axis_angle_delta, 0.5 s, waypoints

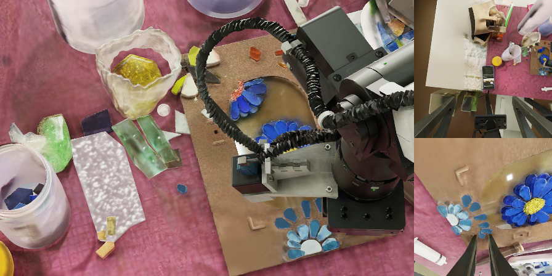R 331 -170 16, -1 -1 -100, 93 -38 0, 19. L 280 272 306, 47 0 -88, 0 -100 0, 94. Camera 150 46 772, 36 -14 -92, -35 -94 0

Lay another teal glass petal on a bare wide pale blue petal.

right gripper: 0.3
left position: 0.0 0.0 0.0
